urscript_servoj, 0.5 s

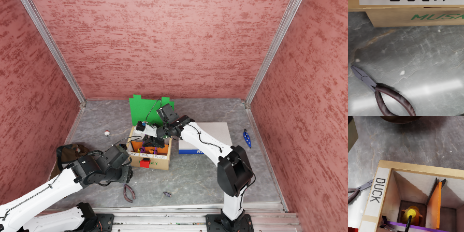R joints 38 105 92 -40 -42 -40, 289 71 205, -6 78 -62, 100 7 -1, 22. L joints -46 60 53 -61 -5 -39, 164 147 149, 31 -22 -93, -16 -97 17, 45. Camera -117 -56 892, 63 0 -77, 0 -100 1
servoj([0.6665, 1.8399, 1.6033, -0.6979, -0.7255, -0.7035]) # right
rq_move(193) # right
servoj([-0.8020, 1.0389, 0.9203, -1.0639, -0.0864, -0.6742]) # left
rq_move(126) # left

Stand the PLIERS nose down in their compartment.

servoj([0.6574, 1.8474, 1.6256, -0.7287, -0.7365, -0.7209]) # right
servoj([-0.8634, 1.2740, 1.0961, -1.3856, -0.0857, -1.4746]) # left
